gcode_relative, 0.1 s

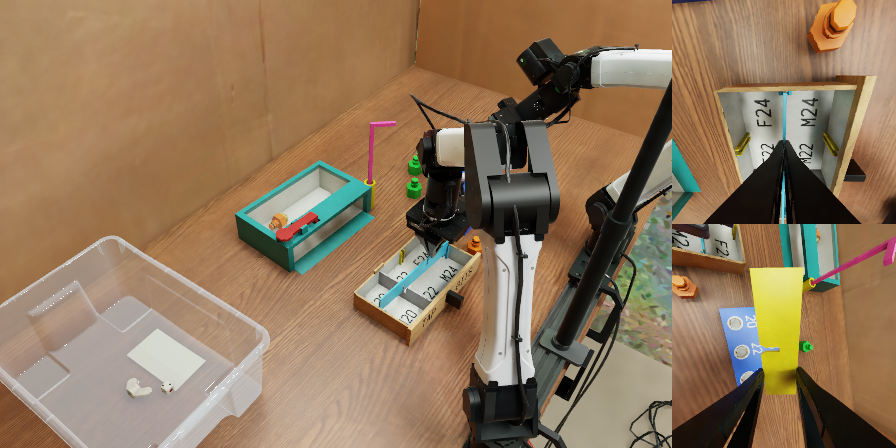R 281 -272 165, 57 27 -78, 82 -18 54, 33. L 257 -33 59, 2 -5 -100, -100 9 -2, 2. Camera -44 666 779, 46 -60 -66, -79 -61 0

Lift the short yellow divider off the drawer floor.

T1 G91 G1 X0.0 Y0.0 Z0.0 A0.0 B0.0 C0.0 S26.8
T2 G91 G1 X0.1 Y-0.1 Z-1.6 A0.0 B0.0 C0.0 S0.0
